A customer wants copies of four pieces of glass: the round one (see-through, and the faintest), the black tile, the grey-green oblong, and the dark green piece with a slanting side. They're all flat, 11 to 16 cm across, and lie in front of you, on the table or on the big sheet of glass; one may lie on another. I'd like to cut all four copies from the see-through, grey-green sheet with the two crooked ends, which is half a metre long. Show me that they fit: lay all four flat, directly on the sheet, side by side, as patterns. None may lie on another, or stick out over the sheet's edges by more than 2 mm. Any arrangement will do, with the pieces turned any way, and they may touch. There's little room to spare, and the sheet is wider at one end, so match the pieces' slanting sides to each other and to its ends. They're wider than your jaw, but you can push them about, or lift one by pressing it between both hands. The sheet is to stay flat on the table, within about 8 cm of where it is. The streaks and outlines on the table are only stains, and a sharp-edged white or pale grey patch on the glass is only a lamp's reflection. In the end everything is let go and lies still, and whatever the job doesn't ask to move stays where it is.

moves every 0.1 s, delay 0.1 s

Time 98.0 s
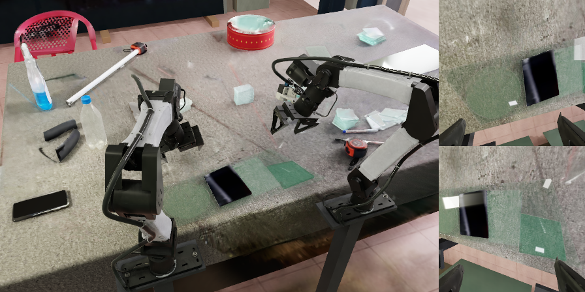C540 R548681478459591510584533542091 L473681453515592537594475524091

R507495511505507496500 L503494505501502498500
R507495512505507496500 L504494505501502498500
R507496512504506496500 L504494505501502497500
R507496511504506496500 L504493505502501497500
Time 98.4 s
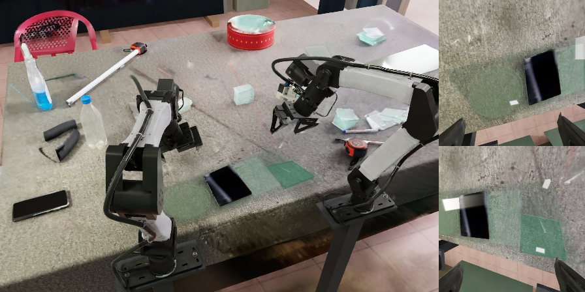C540 R548681478460591511585532541091 L472681452515592536594475524091

R506498510504505496500 L503494505
R505500508503504496500 L503496504
R503501505502503497500 L501498503
R501501503 L501500502
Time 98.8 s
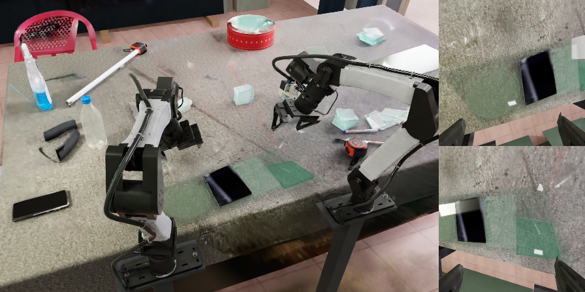C540 R549680480463591516588529538091 L473680453517591538594473522091

R500502501
R499502499
R499502499
hold
